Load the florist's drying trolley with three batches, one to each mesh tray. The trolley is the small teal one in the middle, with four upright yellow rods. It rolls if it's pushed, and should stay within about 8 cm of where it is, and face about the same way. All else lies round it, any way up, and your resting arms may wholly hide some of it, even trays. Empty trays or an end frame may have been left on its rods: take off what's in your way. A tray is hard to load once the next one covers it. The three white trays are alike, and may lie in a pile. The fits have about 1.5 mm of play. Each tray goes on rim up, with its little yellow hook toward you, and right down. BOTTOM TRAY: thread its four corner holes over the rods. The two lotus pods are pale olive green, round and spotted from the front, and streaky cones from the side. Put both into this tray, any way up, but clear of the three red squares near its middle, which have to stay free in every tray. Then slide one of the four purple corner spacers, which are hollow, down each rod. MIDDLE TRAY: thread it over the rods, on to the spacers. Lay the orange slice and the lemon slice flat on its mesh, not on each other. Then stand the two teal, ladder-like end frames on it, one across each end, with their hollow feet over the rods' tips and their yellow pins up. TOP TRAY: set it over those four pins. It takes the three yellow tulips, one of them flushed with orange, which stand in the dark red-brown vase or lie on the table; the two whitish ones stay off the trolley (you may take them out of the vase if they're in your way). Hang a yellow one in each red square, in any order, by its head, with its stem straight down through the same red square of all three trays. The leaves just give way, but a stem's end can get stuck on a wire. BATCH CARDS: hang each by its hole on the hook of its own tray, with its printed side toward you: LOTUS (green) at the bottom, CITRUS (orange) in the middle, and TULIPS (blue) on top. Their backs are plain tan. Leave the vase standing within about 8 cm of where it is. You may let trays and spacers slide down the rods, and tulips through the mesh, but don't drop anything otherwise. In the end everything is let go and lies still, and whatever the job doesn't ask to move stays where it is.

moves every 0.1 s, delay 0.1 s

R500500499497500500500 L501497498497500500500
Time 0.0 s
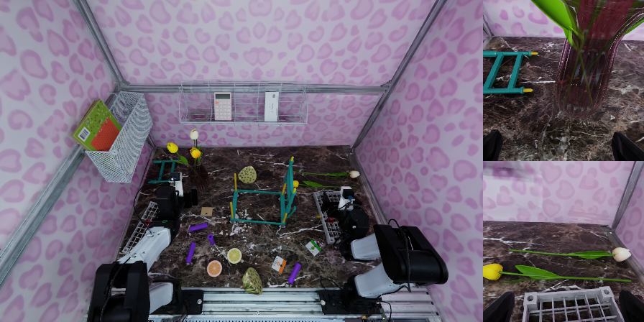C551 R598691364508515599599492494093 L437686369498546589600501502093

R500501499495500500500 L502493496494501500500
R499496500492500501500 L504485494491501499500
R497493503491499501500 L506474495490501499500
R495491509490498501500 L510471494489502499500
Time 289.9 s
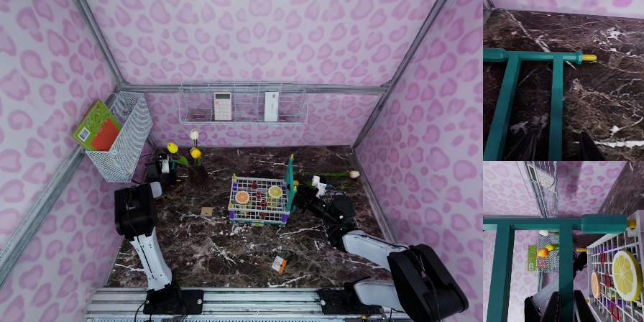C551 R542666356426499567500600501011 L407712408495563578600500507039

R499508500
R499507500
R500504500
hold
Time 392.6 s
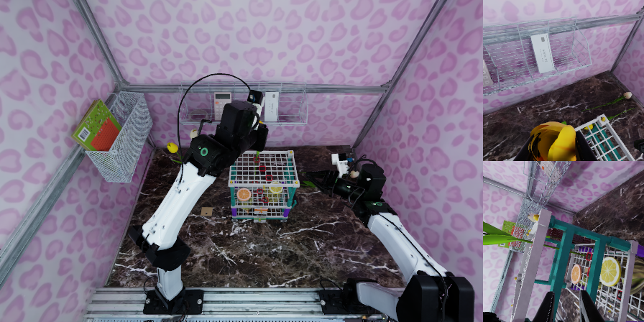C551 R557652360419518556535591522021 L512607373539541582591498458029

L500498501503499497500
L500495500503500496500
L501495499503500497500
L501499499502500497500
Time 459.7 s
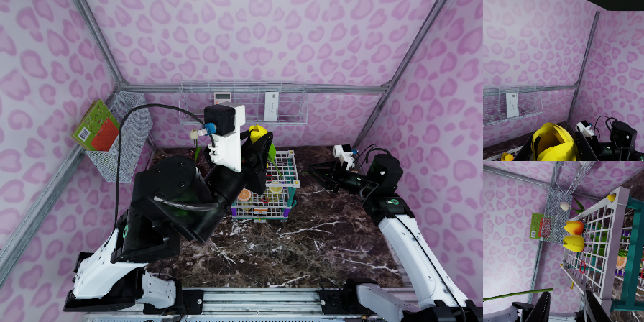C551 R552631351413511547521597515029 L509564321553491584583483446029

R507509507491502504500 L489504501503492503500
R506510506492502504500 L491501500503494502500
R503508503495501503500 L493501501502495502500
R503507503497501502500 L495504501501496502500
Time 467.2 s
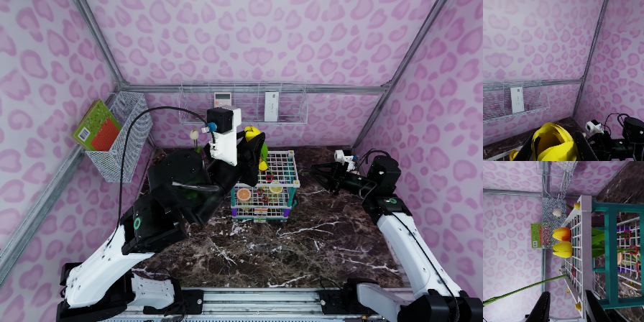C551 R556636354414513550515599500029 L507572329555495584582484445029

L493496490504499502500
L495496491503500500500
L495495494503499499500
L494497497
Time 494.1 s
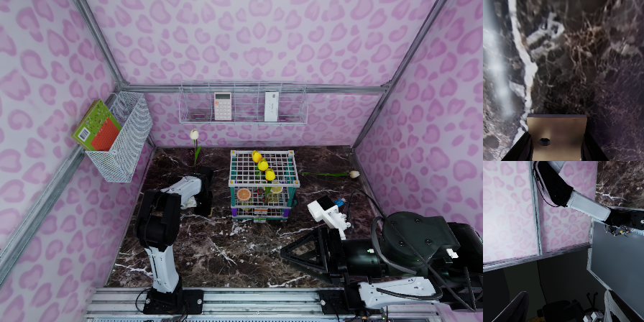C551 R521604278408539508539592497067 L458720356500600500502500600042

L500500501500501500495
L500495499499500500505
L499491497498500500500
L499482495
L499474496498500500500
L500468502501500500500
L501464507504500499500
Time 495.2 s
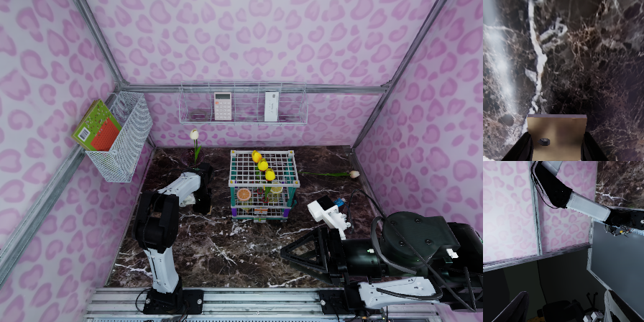C551 R521604278408539508539592497067 L458714356500600497502503600041

L501484504504500499500
L501484504504500499500
L501485504504500499500
L501489503
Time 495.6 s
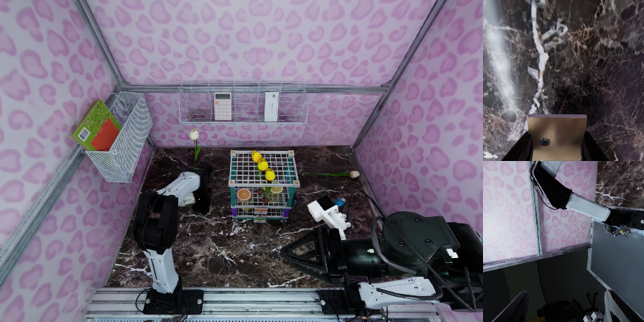C551 R521604278408539508539592497067 L458712356500600499502501600041

L500496501
hold
L500502500
hold
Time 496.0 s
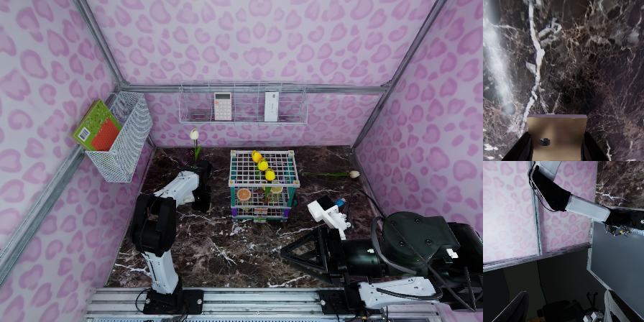C551 R521604278408539508538592497067 L458710356500600501502499600041

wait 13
L506494499502504498500
L512487498505509495500
L518476495509514492500
L521465492513518489500
L524458487515520488500
L525457486516521488500
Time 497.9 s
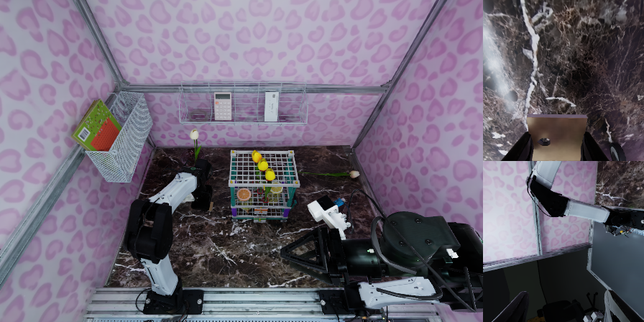C551 R521604278408539508538592497067 L461704356508599508512491599041

L524461483516521489500
L524464482516522490500
L523466480516522490500
L522466481517522490500
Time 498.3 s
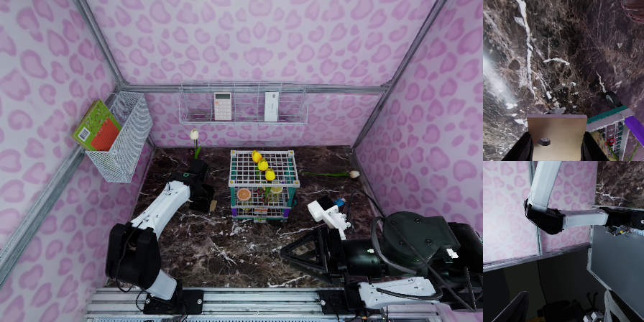C551 R521604278408539508538592497067 L466691350520596520528475593041

L521467480518521491500
L521468479518521491500
L521469478519522492500
L520470478519522492500
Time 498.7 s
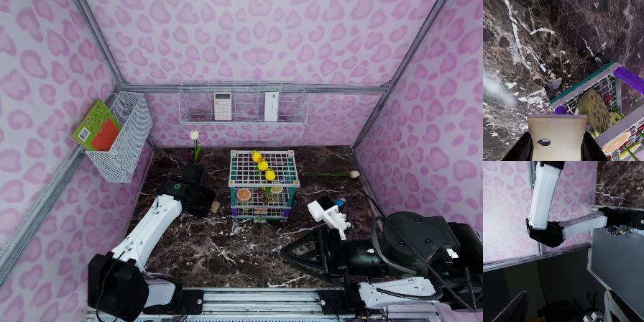C551 R521604278408539508538592497067 L471682344532590530541458581041

L519471477520522492500
L519471477520521492500
L519472476521521492500
L518473476522521493500
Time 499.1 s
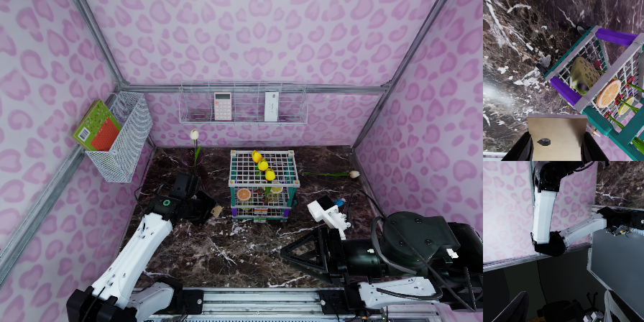C551 R521604278408539508538592497067 L474674336544581537551443564041

L517474476522521493500
L517475476523521493500
L517475478524521493500
L517474479525520493500
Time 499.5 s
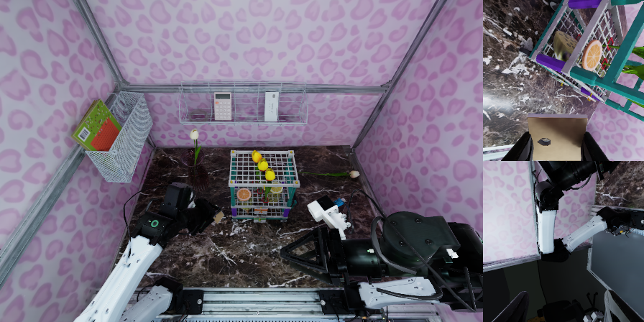C551 R521604278408539508538592497067 L477667328556571543557430543041

L519472485526520493500
L522471490527519493500
L525470495527519494500
L528470498527519494500
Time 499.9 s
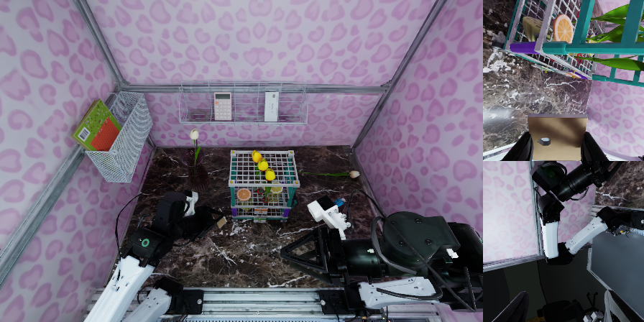C551 R521604278408539508538592497067 L481661323566559545558421519041

L528467499528519493500
L528467498528518492500
L528465496529518492500
L528463494530518491500
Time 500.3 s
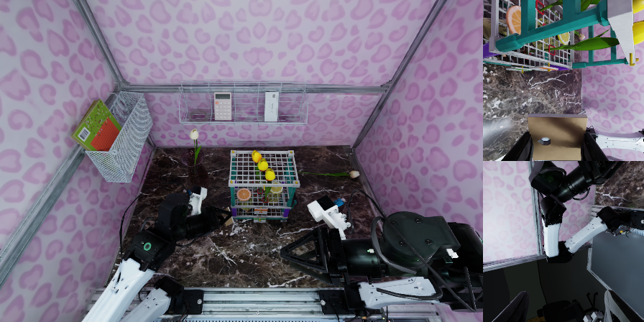C551 R521604278408539508538592497067 L488656322576548544556417494041

L526461492530518491500
L525461489530517490500
L524460486530517490500
L523460484530517489500
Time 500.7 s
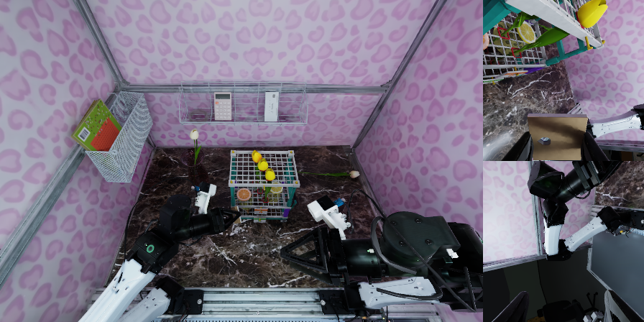C551 R521604278408539508538592497067 L495649321585535540548418469041

L521459482530516489500
L519460480531516488500
L517459477531516488500
L515459476531516487500
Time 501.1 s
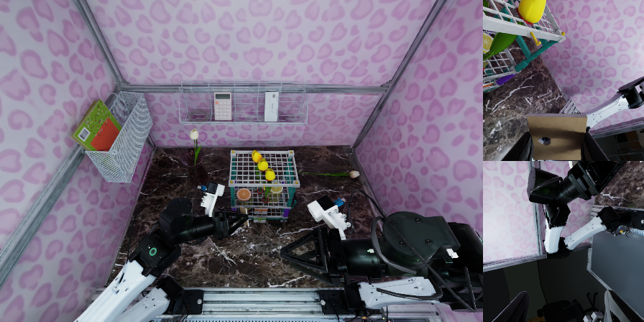C551 R521604278408539508538592497067 L502642317592521533537424447041

L514458473531515487500
L513460471531515487500
L510460469531514486500
L507461469531514485500
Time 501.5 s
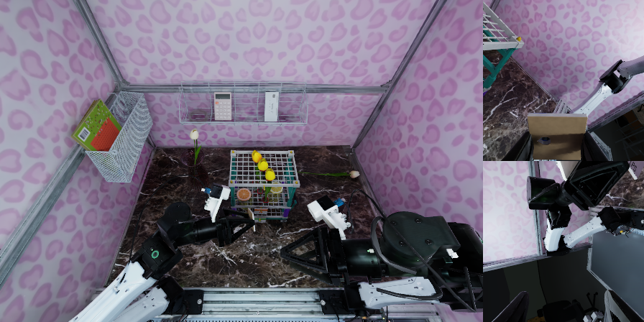C551 R521604278408539508538592497067 L507634311597508523522435427041

L505461467530513484500
L503461465530513484500
L501462463530513483500
L498463463530512483500
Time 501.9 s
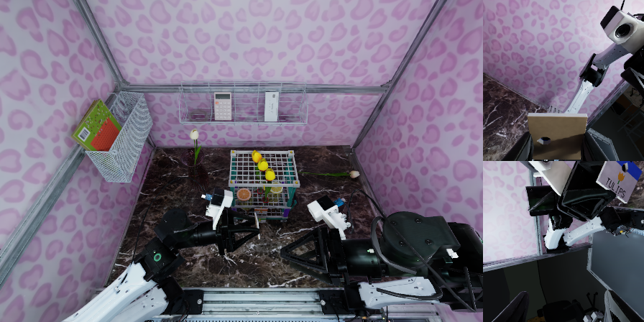C551 R521604278408539508538592497067 L510626303599494511507451413041

L496465462530512482500
L493466461530511482500
L491468460529510481500
L489470461527509482500
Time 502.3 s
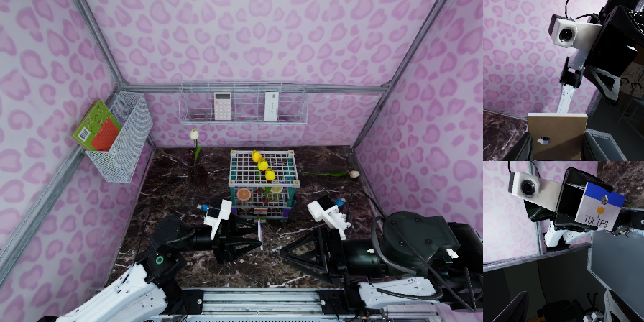C551 R521604278408539508538592497067 L511619295598482497491471405041

L489475469522507484500
R495501501 L489479474519506486500
R492501501 L489483476517505487500
R489502501 L489485476515505488500
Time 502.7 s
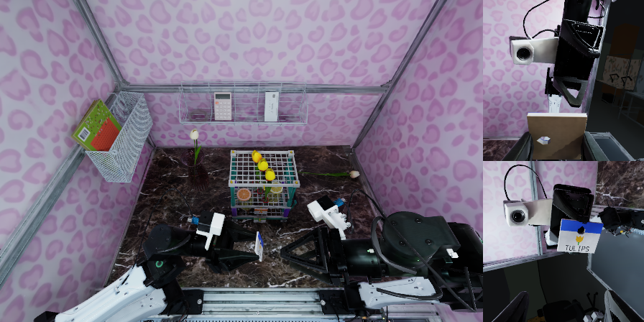C551 R521604278408538508538592497067 L509613287595472486482489402041

R489503502501501500500 L490487478513505489500
R490504502 L491490482511504491500
R491505502 L492492484509504492500
R491504502 L492494485508503493500
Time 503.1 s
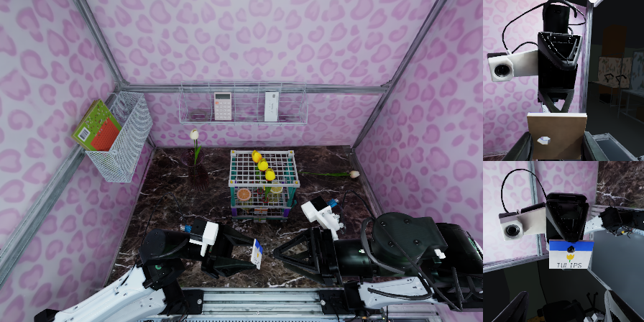C551 R518605278408538508538592497067 L508610283592468480478498403041

R490505502501501499500 L493494485508503493500
R492504502 L493495487507503494500
R494503502 L493495489506502494500
R497501502 L493496491506502495500
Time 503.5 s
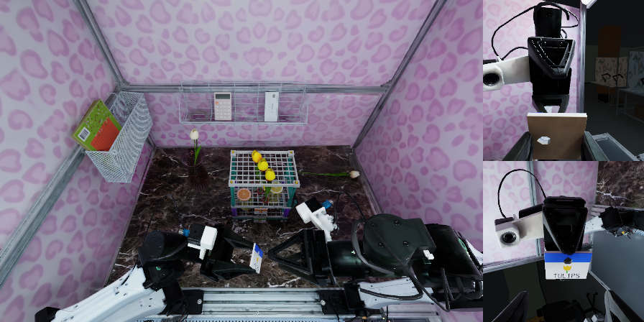C551 R515606278408539508539592497067 L508610281591466477476501403041

R499500502 L494496492505501495500
R499501503 L494496492505501495500
R499501503 L494496493505501495500
R499501503 L494496494504501496500
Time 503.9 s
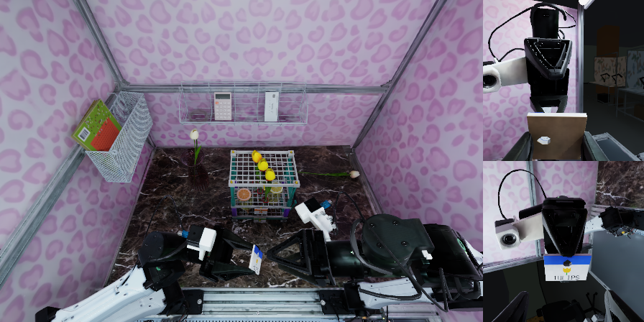C551 R515606278408539508539592498067 L507610280591466475475503403041

R499501502 L496497496503501497500
R499501502 L498498497
hold
hold
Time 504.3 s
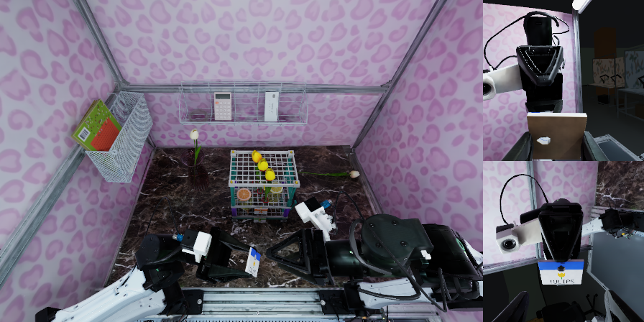C551 R515606278408539509539592498067 L506609279589463474475508404041

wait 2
R496499500500500501500
R491499501
R485500501501500502500
R482501501
R486500500
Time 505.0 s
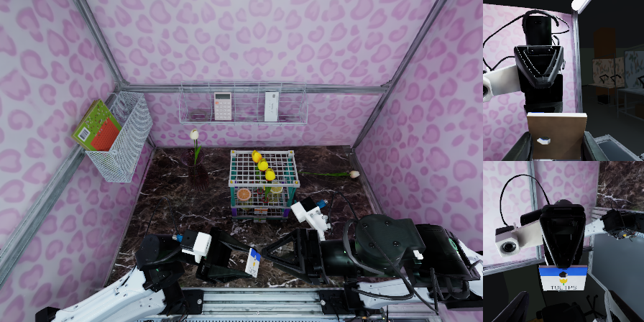C551 R512607279408539509539592498067 L506609278589463473474508404041

R489499500
R491499500
R491500499
R491502499
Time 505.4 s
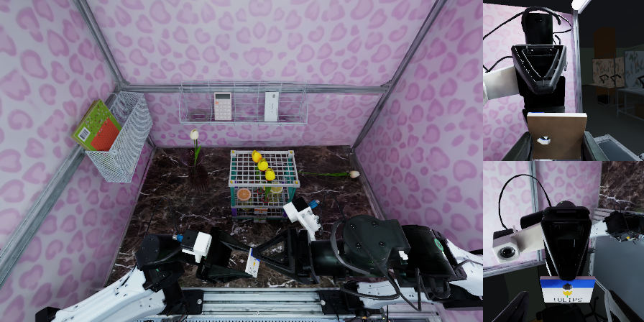C551 R508607279408538510538593499067 L506609278589463473474508404041

R491504500
R493503499
R494502499500499499500
R495501500
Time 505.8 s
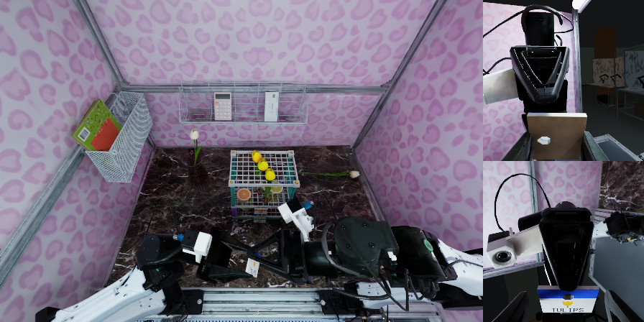C551 R506609279408538510538592499067 L506609278589464473474507404041

R497500499
R500498499
R501496499
R501496499
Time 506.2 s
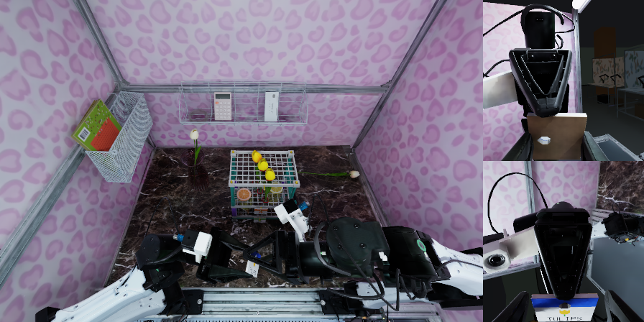C551 R505610279409540510540592499067 L506609278589464473474507404041

R501496499
R501496499
R501496499
R501496498
R501496498
R501496499
R501497499
R501498499
hold
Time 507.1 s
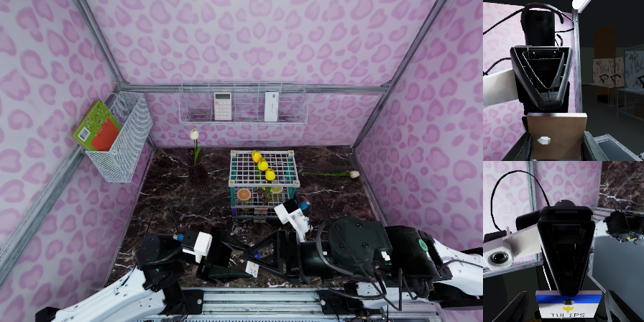C551 R505609279408539509539592499067 L506609278589464473474507404041

hold
hold
hold
hold
R501501500500501500477
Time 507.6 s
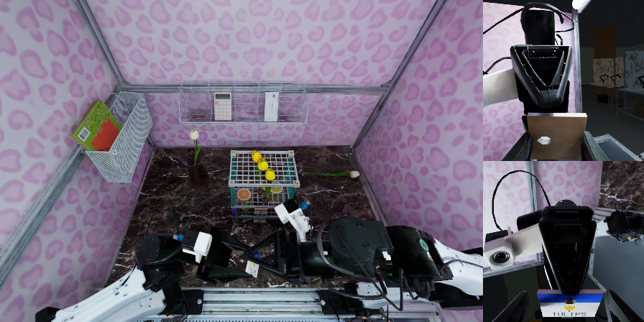C551 R505609279408538509539592499067 L506609278589464473474507404041

R501501500500501500477
R501501501500501500487
R500499501500501501495
R500499501500501501495
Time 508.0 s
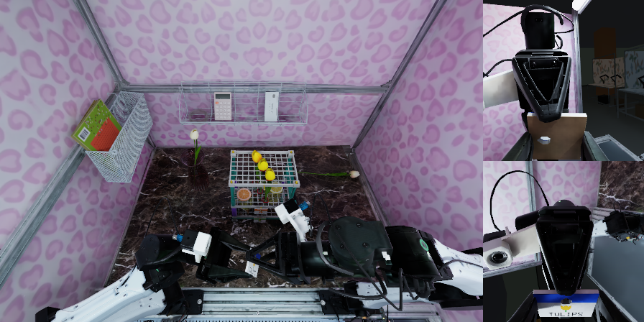C551 R505609279408539509539592499049 L506609278589463473474508404041

R500499501500501501495
R500499501500501501505
hold
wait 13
L500501501499500501523
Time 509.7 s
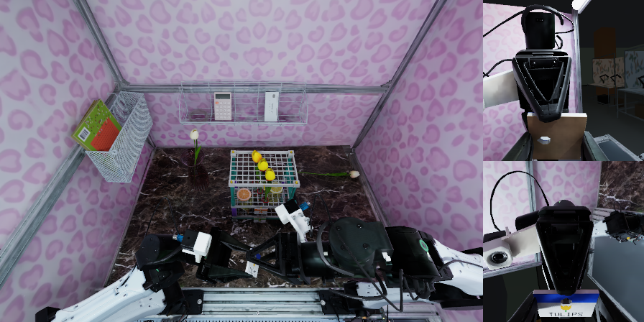C551 R505609279408539509539592499049 L506609278589463473474508404041

L500501501500500501523
L499500500500500500515
R500506498499498497500 L498497499
R499508497499498496500 L498497499
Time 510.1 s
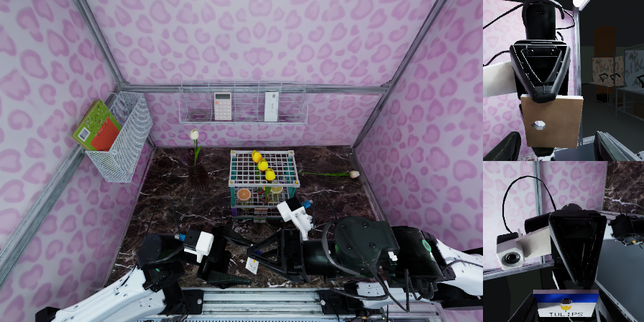C551 R505607280407535511535593499049 L506610279590465473474506404063

R499508496499498496500 L498497499
R499508496499497496500 L498497499
R499507497499498497500 L498497499
R500504497 L493497498501502498500
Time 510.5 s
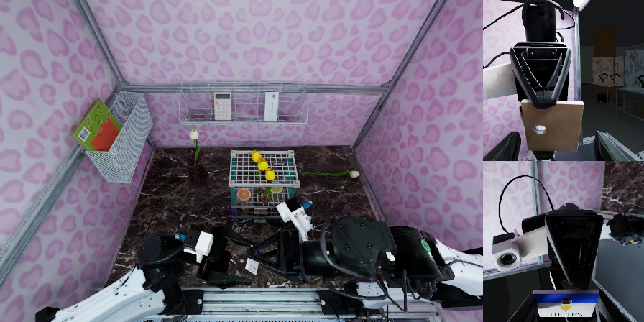C551 R505608279408537511537593499049 L506610278590465473474506404063

R500502498 L487498497501503498500
L478502496501505498500
L472504494501506498500
L473507496501505499500
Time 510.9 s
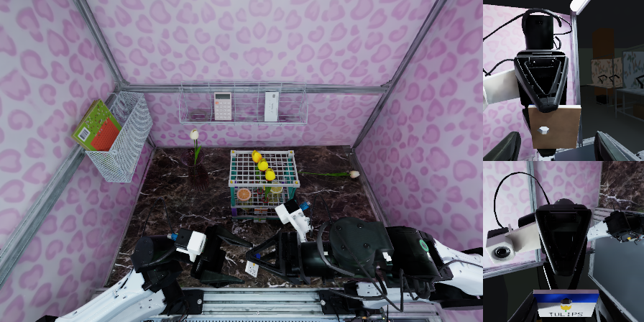C551 R505609279408538509538592499049 L502609279589463472473508404063

L475508497502504500500
R505504506503503495500 L482513500501503503500
R510508511505506491500 L487518502501502506500
R518510518508510486500 L495528503501502511500
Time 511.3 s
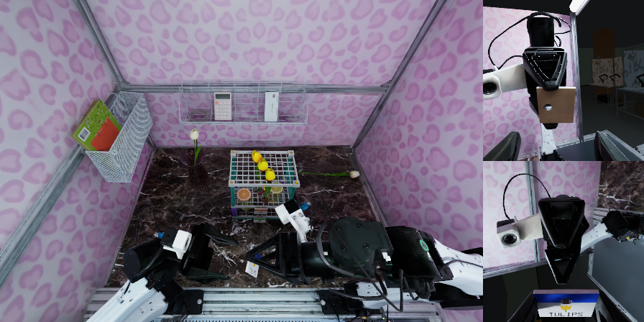C551 R505610279409540510540592499049 L495613281589463473474509404063

R525511524511513483500 L502537507501501515500
R521510521510511485500 L504531506500501513500
R524509521511511484500 L505534508498500514500
R526509522512511483500 L505538511498499515500
